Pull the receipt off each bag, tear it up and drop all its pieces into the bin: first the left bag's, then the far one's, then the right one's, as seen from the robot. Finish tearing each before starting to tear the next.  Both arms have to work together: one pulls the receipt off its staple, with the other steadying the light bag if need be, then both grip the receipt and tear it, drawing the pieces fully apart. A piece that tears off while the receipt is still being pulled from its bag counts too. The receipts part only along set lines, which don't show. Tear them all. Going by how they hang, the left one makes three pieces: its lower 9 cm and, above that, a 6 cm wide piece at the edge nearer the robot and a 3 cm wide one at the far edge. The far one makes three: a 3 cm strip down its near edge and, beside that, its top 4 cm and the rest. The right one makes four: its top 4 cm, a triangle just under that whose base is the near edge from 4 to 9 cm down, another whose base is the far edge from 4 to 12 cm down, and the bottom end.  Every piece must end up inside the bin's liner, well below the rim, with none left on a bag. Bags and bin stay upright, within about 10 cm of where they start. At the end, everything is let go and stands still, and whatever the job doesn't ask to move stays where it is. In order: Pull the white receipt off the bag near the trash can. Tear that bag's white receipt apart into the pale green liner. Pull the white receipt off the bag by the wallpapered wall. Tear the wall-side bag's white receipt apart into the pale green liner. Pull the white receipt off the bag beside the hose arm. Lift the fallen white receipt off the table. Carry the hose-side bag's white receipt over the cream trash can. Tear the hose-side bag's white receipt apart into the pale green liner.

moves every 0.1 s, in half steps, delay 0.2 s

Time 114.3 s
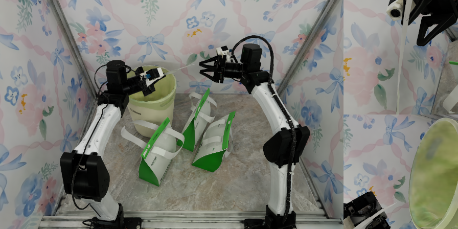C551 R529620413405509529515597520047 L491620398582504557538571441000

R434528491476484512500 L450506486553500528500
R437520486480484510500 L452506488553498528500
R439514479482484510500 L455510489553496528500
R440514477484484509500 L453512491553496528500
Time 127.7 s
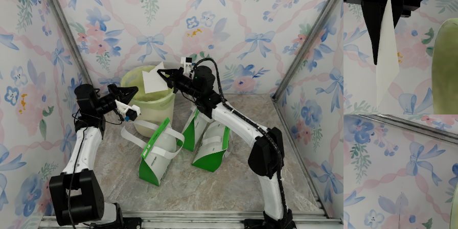C551 R489620407417488554510593536000 L467628388577496564500600506000

R486544521628520414500 L494516527494502495500
R486544521595514435500 L494510521497502497500
R486544521556510457500 L497504516
R486544521526504477500 L495498512
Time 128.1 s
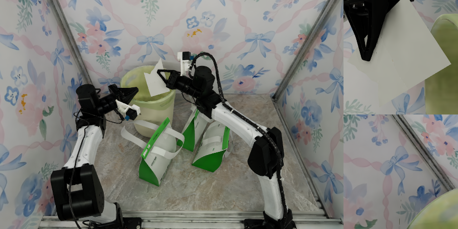C551 R488619406416486553541549577000 L467631391577497564502600503000

R486544521508502487500 L497498509
R486544521501500491500 L497498509
R486546521496500493500 L497498509
R487544519494500494500 L497498509
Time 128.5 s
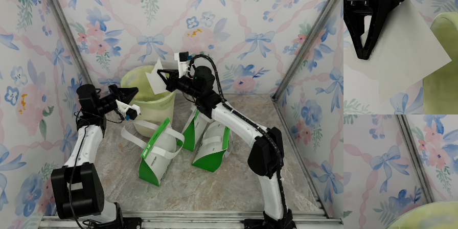C551 R488620406416486553546535582000 L467631391577496564502600503000

R492532513494500495500 L496498508
R497512505 L497496503
L498496501
R501494497
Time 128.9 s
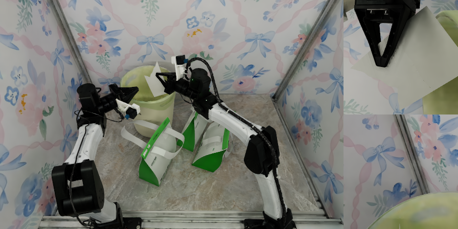C551 R486626409416490553547535581000 L467631392578496563503600503000

R501496497
hold
hold
R502496499
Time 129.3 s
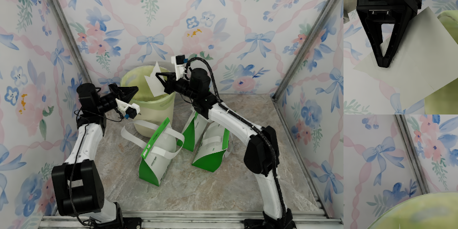C551 R486626409416490553547535581000 L466631392578496563503600503000

R501496497
R501494497
R502494499
R501494497
R498494507488496514500 L496494493500498500540
R497492516476494524500 L494488487503496501540
R495486518466492533500 L493486485505496503532
